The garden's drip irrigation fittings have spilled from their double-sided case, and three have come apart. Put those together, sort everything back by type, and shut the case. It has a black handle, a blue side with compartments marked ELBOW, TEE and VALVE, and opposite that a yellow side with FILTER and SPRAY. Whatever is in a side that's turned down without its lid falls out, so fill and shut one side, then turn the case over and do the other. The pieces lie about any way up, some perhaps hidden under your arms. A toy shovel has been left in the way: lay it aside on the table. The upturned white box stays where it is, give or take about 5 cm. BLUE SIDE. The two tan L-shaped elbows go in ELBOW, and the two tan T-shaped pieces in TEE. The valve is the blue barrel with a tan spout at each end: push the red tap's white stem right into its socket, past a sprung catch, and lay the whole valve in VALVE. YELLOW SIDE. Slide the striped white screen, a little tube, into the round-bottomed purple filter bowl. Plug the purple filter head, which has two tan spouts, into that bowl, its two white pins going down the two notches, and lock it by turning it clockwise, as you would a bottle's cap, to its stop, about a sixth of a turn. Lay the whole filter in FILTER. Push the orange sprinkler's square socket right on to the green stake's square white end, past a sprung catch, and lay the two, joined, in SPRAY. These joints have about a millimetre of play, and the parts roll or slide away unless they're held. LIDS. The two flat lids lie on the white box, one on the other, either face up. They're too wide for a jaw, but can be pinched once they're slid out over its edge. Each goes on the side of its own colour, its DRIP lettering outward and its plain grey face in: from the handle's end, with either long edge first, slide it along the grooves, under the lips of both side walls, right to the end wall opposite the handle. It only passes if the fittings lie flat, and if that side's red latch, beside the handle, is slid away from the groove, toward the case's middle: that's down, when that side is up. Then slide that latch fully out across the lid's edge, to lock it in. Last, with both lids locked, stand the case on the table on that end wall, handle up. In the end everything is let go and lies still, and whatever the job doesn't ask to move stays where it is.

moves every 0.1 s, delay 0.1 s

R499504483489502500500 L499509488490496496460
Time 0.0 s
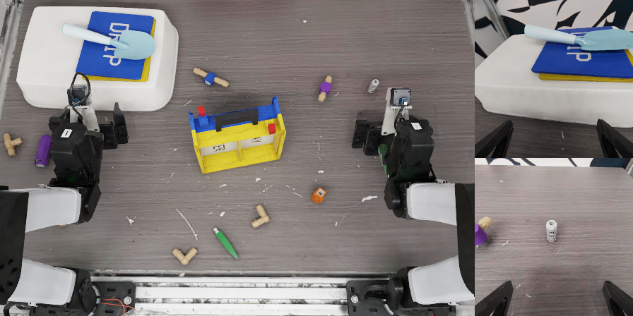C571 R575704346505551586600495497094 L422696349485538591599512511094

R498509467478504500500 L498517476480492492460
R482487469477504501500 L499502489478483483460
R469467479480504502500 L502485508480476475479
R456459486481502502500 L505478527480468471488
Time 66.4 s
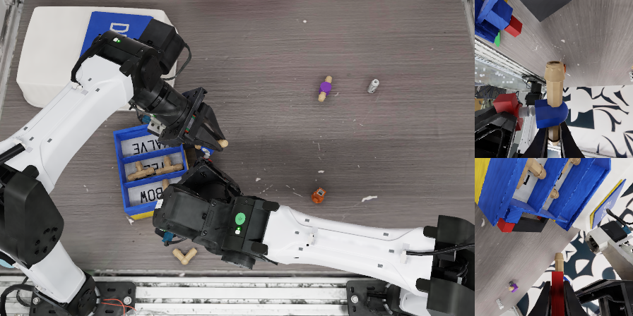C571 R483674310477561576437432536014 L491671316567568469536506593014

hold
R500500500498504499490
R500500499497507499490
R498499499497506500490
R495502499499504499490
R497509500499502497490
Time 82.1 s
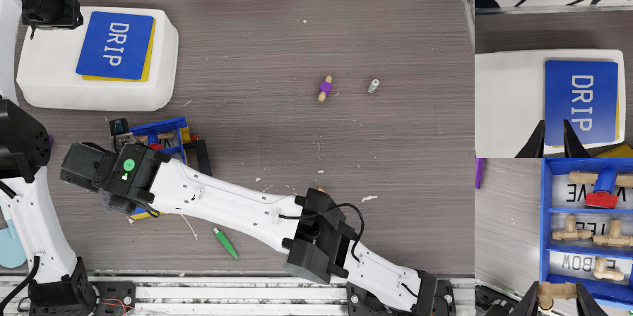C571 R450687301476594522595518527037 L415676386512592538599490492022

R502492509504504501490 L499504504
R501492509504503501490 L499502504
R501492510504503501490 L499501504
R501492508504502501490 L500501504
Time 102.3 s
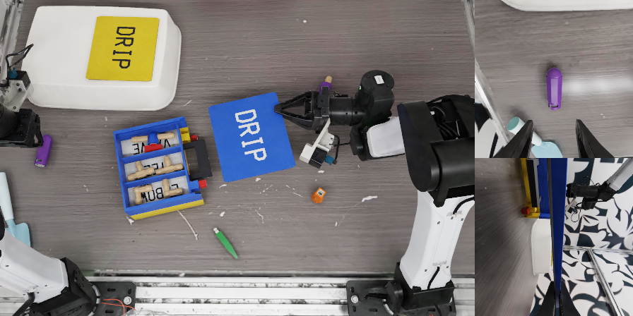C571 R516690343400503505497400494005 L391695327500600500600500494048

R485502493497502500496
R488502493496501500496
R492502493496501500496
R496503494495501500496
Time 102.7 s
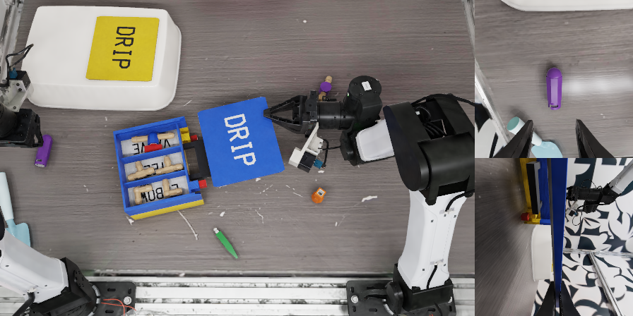C571 R511691341400503504497400494005 L391695327500600500600500494048

R498502495496501500496
R500502496496501500497
R500502496496501499496
R500502496496501499496
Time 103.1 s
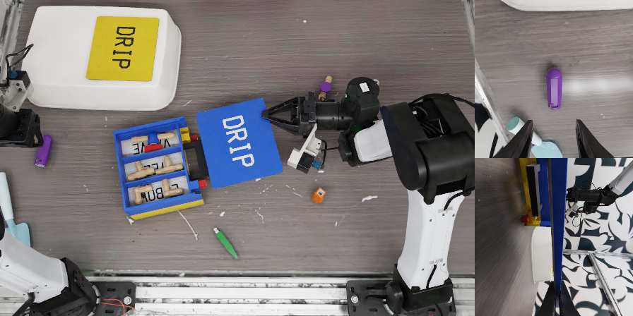C571 R511691341400503504497400494005 L391695327500600500600500494048

R500502496496501499496
R499500496497501500497
R499499497
R499497499
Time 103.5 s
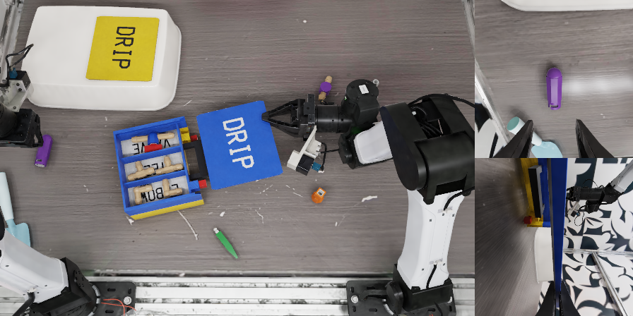C571 R511692340400503505496400497005 L391695327500600500600500494048

R500496500
R501496501
R500496500
R500496500
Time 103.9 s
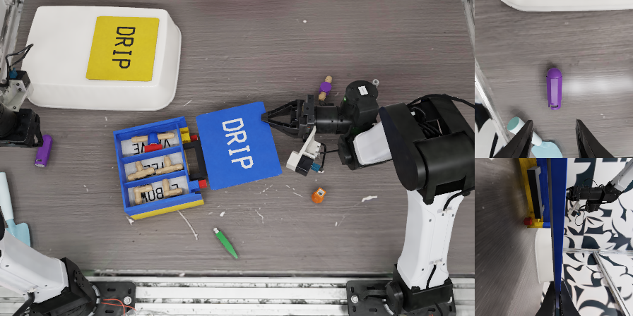C571 R511692340400503505497400499005 L391695327500600500600500494048

R500497500
R500497500
R500498500
R500498500
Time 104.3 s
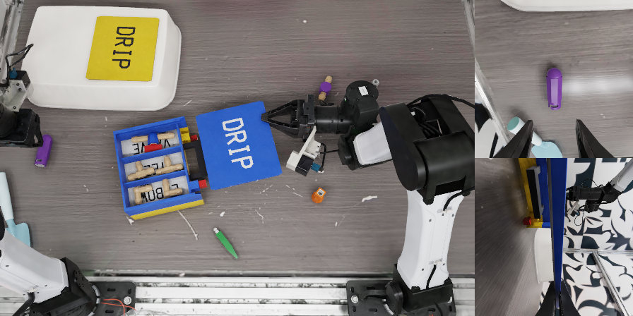C571 R511692340400503505497400498005 L391695327500600500600500494048

R500498500
R500498500
hold
hold
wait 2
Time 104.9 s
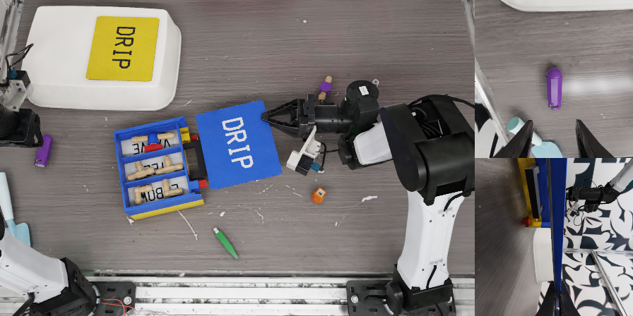C571 R511691340400503505497400497005 L391695327500600500600500494048

R497500501
R493500501500501499497
R489500501
R487500500
R487501500
R487501500
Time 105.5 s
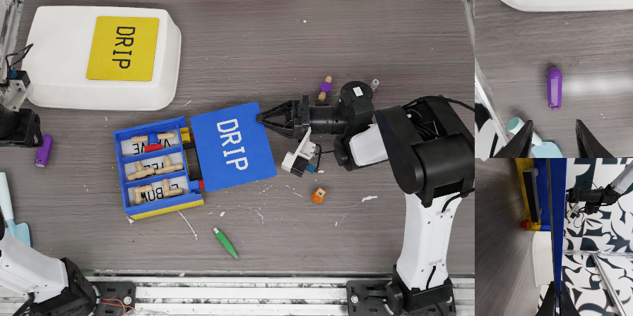C571 R507691339400503505497400497005 L391695327500600500600500494048

R489502500
R491502500500500500497
R494503501
R496504502
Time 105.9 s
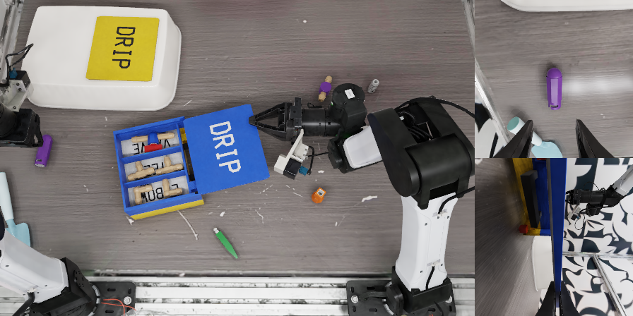C571 R504691338400504504496400497005 L391695327500600500600500494048

R498505502
R498507502
R498509502
R498510502
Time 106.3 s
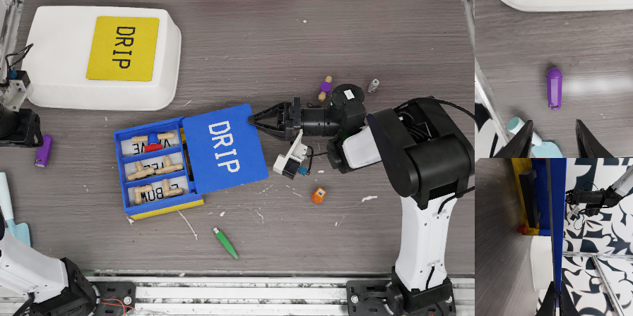C571 R504691338400503505497400496005 L391695327500600500600500494048

R499510502
R499511502
R499511502
R499511502497500499497
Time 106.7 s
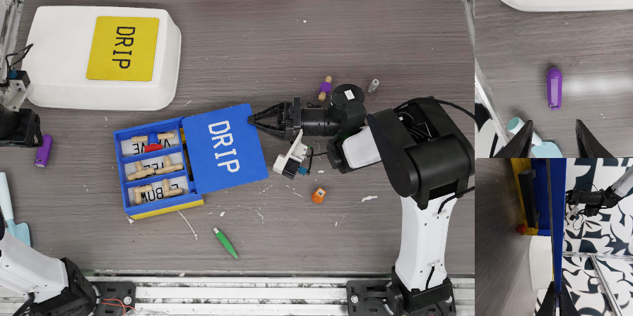C571 R504690338400503505497400495005 L391695327500600500600500494048

R499511502497500499497
R499510502
R499506501
R499504501
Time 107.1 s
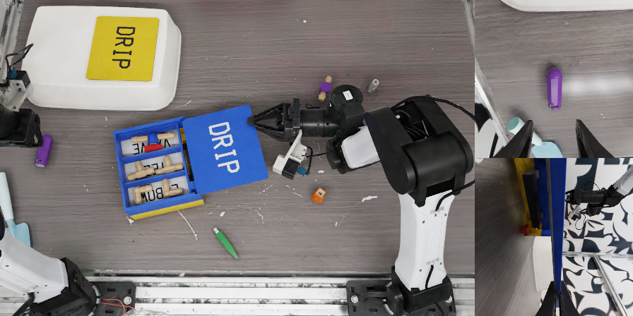C571 R504693338400503504496400498005 L391695327500600500600500494048

R499502501
R500502501
hold
hold
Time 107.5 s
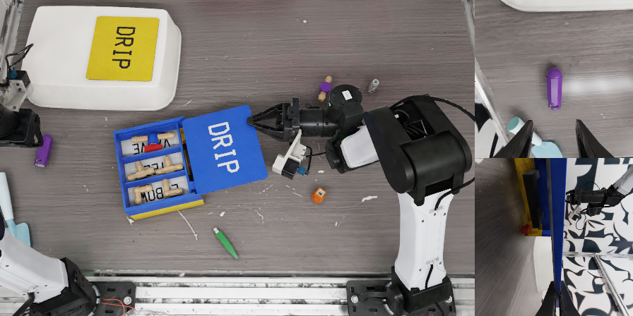C571 R503693338400504504496400498005 L391695327500600500600500494048

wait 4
R500502501
R499502501
R499502501
R498503501
R497503501
R496502500
R495502500
R494502500500502500496
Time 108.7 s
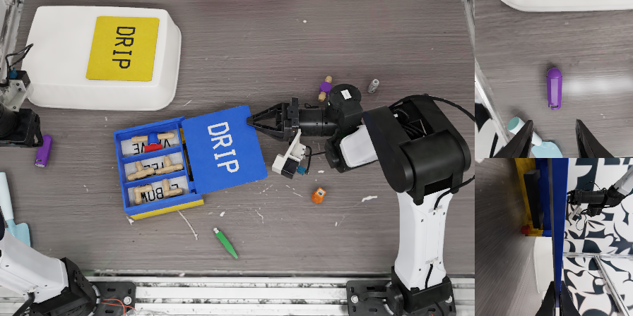C571 R503693338400504503496400498005 L391695327500600500600500494048

R492502499
R491502499
R492501498
R493501498
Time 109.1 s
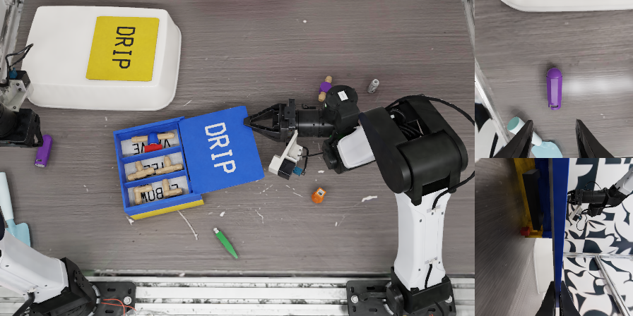C571 R501693338400504504496400499005 L391695327500600500600500494048

R495501498
R497501498
R498501499
R498501499
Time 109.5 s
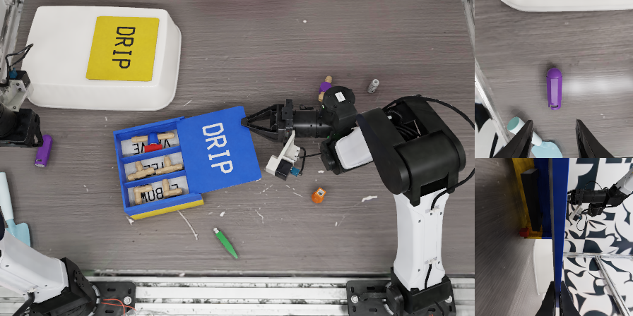C571 R500693338400504504496400498005 L391695327500600500600500494048

R498501499
R498501499
hold
hold
hold
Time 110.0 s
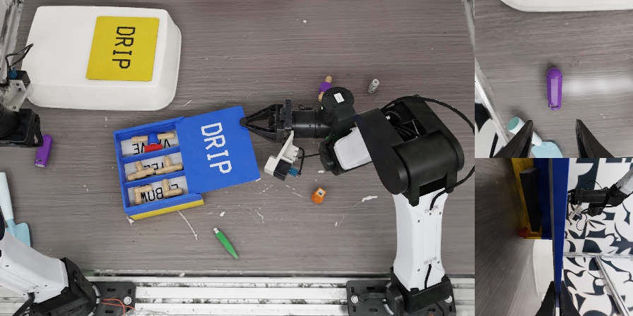C571 R500693338400503505496400498005 L391695327500600500600500494048

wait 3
R498500499
R495499499
R493498499500500501496
R492498499
R491498499
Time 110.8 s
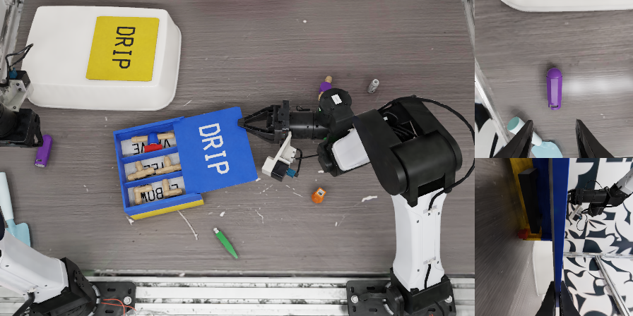C571 R498693337400503506497400499005 L391695327500600500600500494048

R489498499501500502496
R489499498
R490500498501498501496
R494498499
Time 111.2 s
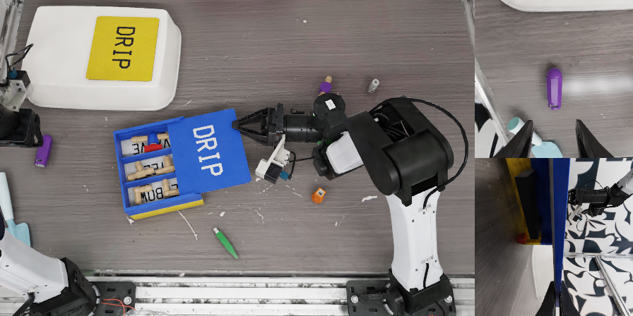C571 R495694336400502506498400499005 L391695327500600500600500494048

R496498500
R498499500
R498499500
hold
R498499500
hold
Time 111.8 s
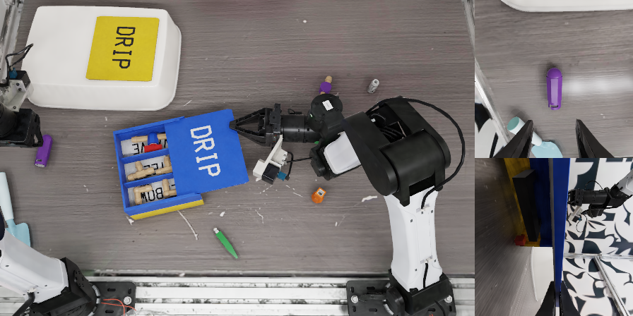C571 R494694336400502506498400498005 L391695327500600500600500494048

hold
hold
hold
hold
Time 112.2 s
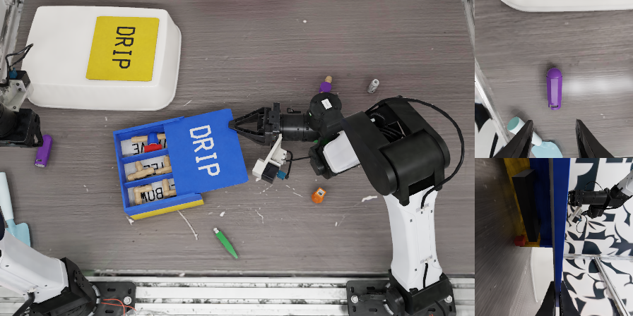C571 R494694337400502505498400498005 L391695327500600500600500494048

hold
R501499499500499500526
R501499500500500500526
R501498500499500500520
R501497500
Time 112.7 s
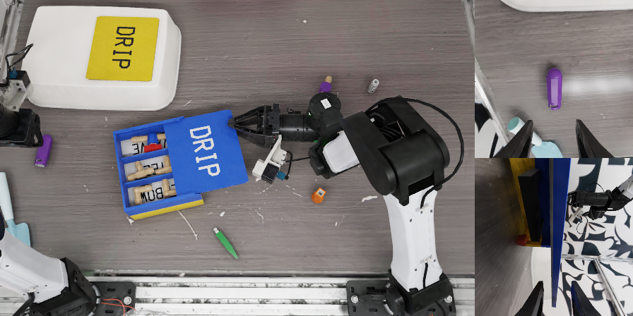C571 R494694337400503505497400495029 L391695327500600500600500494048

R501497500497500501500
R501497500497500501500
R501496499
R500496498499499501500
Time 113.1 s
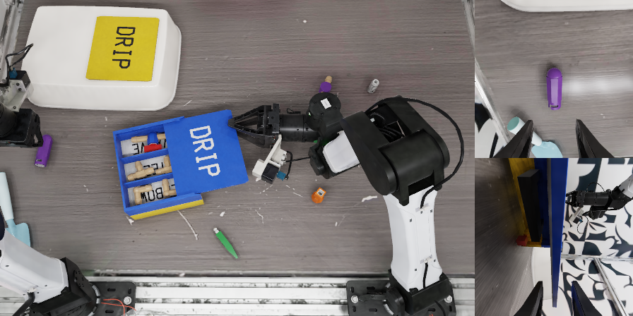C571 R494694337400503505497400497030 L391695327500600500600500494048

R508498496499497500500
R515501494498496500500
R530501494489499497500
R542500496480503494500
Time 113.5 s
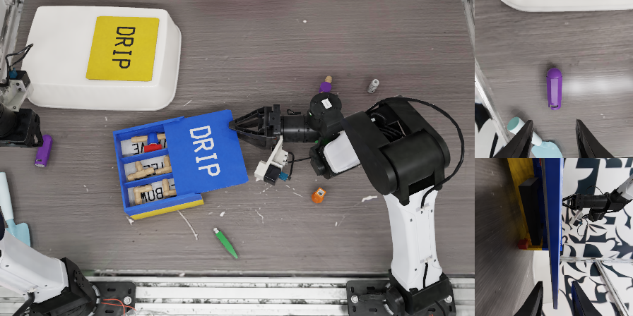C571 R495695335400503502497400500030 L391695327500600500600500494048

R540493497469510489500
R531485497462514485500
R519489492458516481500
R514501488453518478500
